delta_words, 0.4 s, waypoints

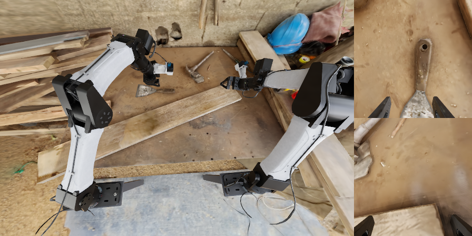R 323 530 483, -41 71 57, 91 35 22, 95. L -90 472 449, 32 92 24, 5 23 -97, 54. Camera 563, 2 90 43, 100 -3 0

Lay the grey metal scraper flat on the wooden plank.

R tipaway 0 L right 2 down 19 near 4 tipnear 2 cw 2 open 1
